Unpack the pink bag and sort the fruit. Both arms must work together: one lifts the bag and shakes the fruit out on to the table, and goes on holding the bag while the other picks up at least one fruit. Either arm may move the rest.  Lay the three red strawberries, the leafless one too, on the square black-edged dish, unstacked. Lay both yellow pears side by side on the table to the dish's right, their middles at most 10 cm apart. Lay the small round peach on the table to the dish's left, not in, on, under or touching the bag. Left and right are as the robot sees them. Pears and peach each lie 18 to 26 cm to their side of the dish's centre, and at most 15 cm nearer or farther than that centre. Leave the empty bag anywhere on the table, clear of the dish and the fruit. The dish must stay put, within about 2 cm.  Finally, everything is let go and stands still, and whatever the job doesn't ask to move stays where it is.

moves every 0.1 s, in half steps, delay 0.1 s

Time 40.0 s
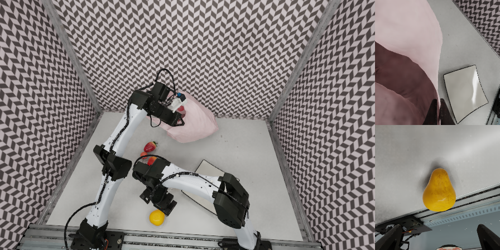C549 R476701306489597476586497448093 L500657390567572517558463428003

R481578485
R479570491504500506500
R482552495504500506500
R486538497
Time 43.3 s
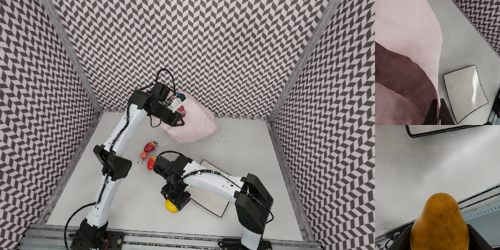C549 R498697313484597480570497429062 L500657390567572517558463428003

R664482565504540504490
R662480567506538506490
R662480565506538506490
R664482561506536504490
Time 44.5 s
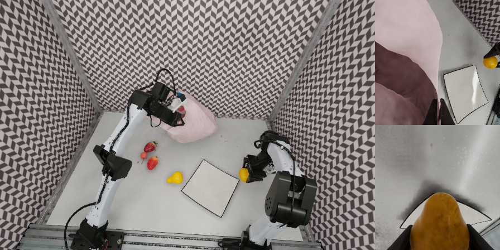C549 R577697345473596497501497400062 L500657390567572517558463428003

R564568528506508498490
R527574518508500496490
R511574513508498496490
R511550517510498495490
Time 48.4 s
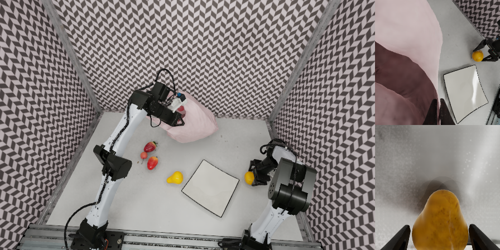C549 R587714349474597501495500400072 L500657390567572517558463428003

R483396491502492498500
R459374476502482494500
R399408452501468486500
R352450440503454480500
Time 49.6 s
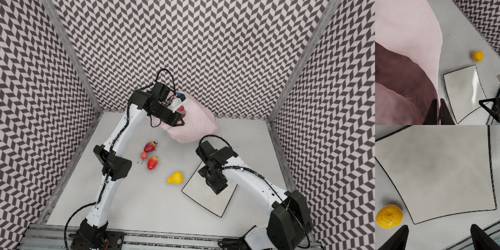C549 R524692330500599512567508426076 L500657390567572517558463428003

R346508501528462466500
R349510517530458466500
R363514560536456466500
R375516597540450468500
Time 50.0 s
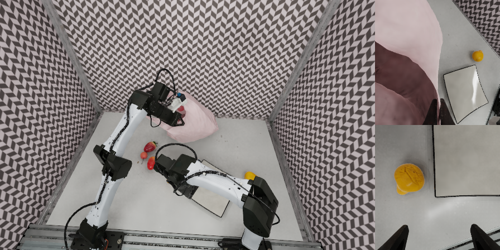C549 R494692330506596526584509447076 L500657390567572517558463428003

R429516582533464474500
R475514556523478479500
R502510526513488485500
R505510518509494487500
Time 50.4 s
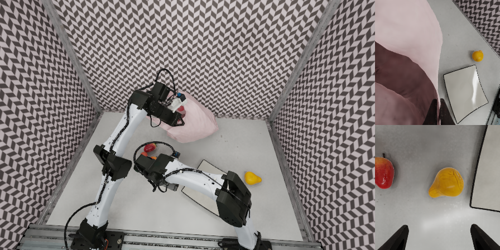C549 R485693339509592538592507461076 L500657390567572517558463428003

R503512514505496490500
R503512512506498492500
R503514510504500494500
R500512506
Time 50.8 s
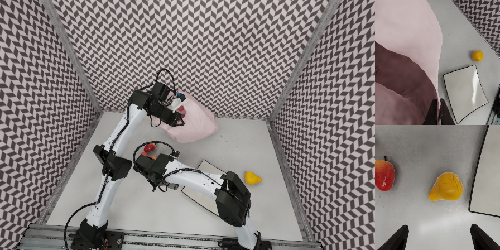C549 R486693340511591540592506462076 L500657390567572517558463428003

R500508504
R498506502
hold
hold
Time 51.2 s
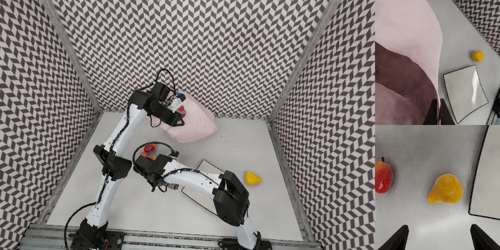C549 R486694340512591540592504462076 L500657390567572517558463428003

hold
hold
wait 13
R506500502498478498505
R510502505498454496505
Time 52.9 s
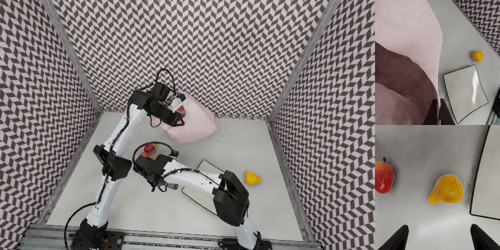C549 R486695340512591541593504463078 L500657390567572517558463428003

R513496509498436496500
R505472516498426504500
R493456520501422510500
R489460519501418510500
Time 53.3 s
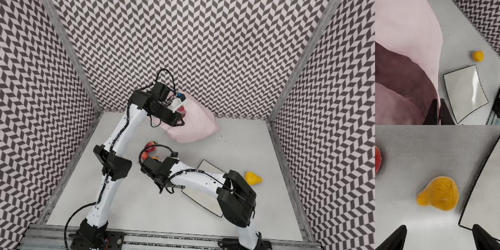C549 R491698341506592539600497492081 L500657390567572517558463428003

R489468515500416508500
R489474513500414508500
R487472511500414508505
R485468511501412510505
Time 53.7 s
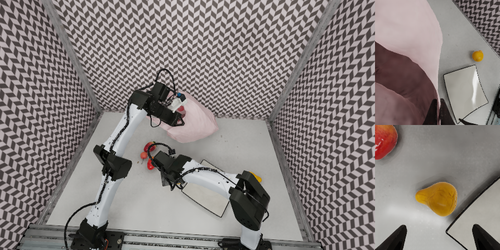C549 R493699343494594535596495529083 L500657390567572517558463428003

R483466511501412510500
R484466509501412510500
R486466505501410510500
R488468503501410512500
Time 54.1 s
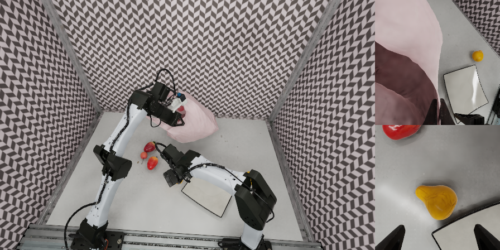C549 R495699345483595526578496563085 L500657390567572517558463428003

R490466503501410512500
R490464501501410512500
R490464501501410510505
R488464503499410510505
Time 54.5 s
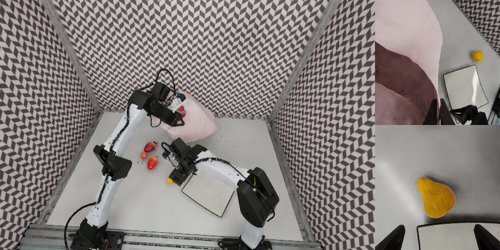C549 R497698347475595516549498587087 L500657390567572517558463428003

R490474503496410508500
R498482498494412506500
R495484490494434506500
R491482484496456508500
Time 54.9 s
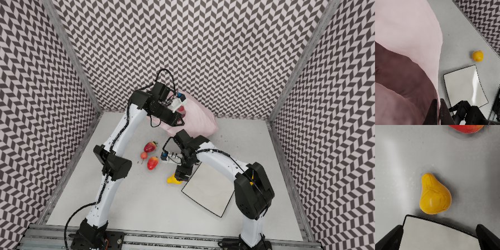C549 R498697350472596504514500599090 L500657390567572517558463428003

R487480483497474510500
R485478489497484512500
R484478493497490512500
R484478495499492512500
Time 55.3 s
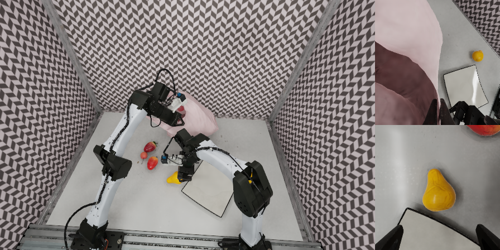C549 R498697348472596500504501600090 L500657390567572517558463428003

R486480497499496510500
R492486498498498508500
R496490500
R498492502
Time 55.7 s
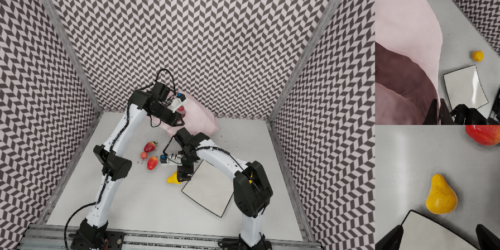C549 R497695347468595499502502600090 L500657390567572517558463428003

R500494502
R500496500
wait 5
R496526504
R494554506
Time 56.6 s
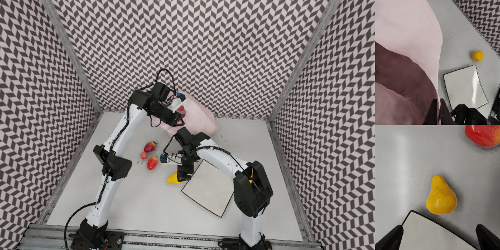C549 R496695348467594499502502600090 L500657390567572517558463428003

R490582507
R486600505
R482600507
R482596507
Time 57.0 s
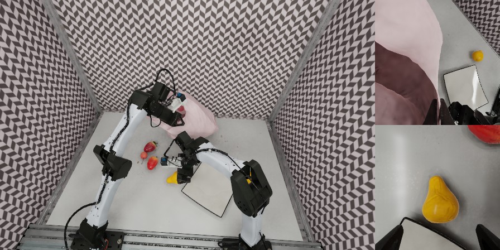C549 R496705348467594499502501600090 L500657390567572517558463428003

R486578505
R486562503
R488550501
R492546496
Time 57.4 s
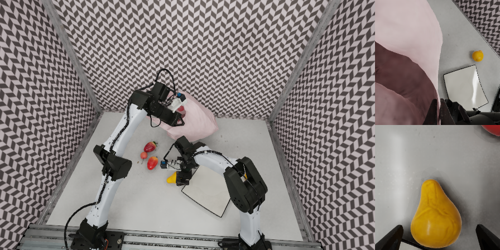C549 R494711350465594501502500600090 L500657390567572517558463428003

R498542492496502494500
R499540490496502494500
R501538490494500494500
R503536488494500492500
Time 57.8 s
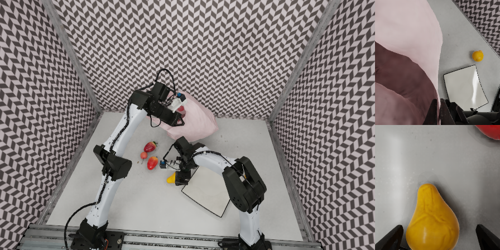C549 R493712350465593502503499600090 L500657390567572517558463428003

R503536488494500492460
R503536488494500492460
R503530490496500494460
R504526492496500494460
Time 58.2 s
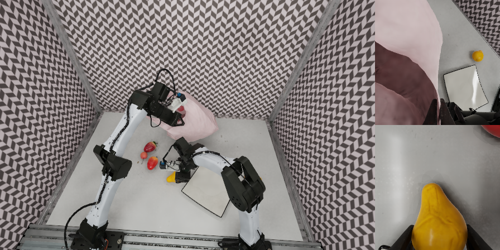C549 R493713350465594501503500600059 L500657390567572517558463428003

R504526492496500494460
R504526492496500494460
R504526492496500494490
R504526492496500494490
R504526492496500494490
R504526492496500494490
R504526492496500494490
R504526492496500494490
R504526492496500494490
R504526492496500494490
R508498492496500494490
R510468491496500494490
R525424489496502494490
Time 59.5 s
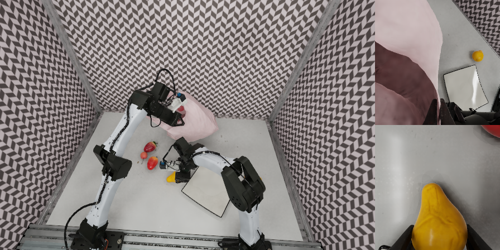C549 R494713350466594500503501600059 L500657390567572517558463428003

R539382490498504496490
R583378485502512498490
R625390479504520500490
R664434468502526498490
